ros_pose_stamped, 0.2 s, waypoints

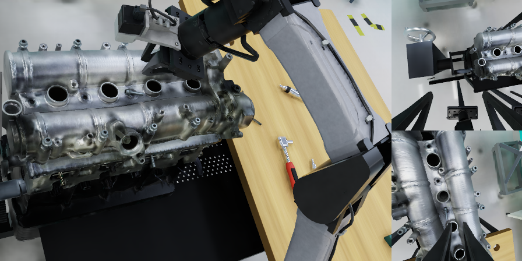R 406 -13 242, 21 38 -90, 98 -8 19, 21. L 270 274 307, 44 -2 -90, 0 -100 2, 92. Camera 1 214 740, 44 -44 -78, -22 -90 38
right_pose: {position: {x: 0.4060, y: -0.0134, z: 0.2421}, orientation: {x: -0.705, y: -0.673, z: -0.212, w: 0.069}}
right_gripper: {position: 0.0215}
left_pose: {position: {x: 0.2703, y: 0.2744, z: 0.3074}, orientation: {x: 0.974, y: 0.001, z: 0.225, w: 0.009}}
left_gripper: {position: 0.0920}

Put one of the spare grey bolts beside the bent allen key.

right_pose: {position: {x: 0.3912, y: -0.0056, z: 0.2337}, orientation: {x: -0.700, y: -0.685, z: -0.176, w: 0.098}}
right_gripper: {position: 0.0222}
left_pose: {position: {x: 0.2702, y: 0.2742, z: 0.3076}, orientation: {x: 0.974, y: 0.001, z: 0.225, w: 0.010}}
